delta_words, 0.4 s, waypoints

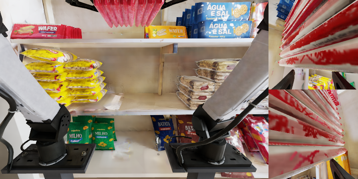R 87 -171 417, -68 50 53, -1 -74 67, 65. L -115 -165 416, 70 47 53, 1 74 -67, 65. Camera 298, 0 29 96, 100 1 0

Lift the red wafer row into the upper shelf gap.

R left 56 up 46 away 30 tipaway 10 ccw 12 tipleft 5 close 1 L right 3 up 58 away 11 tipaway 12 cw 4 tipright 3 close 1
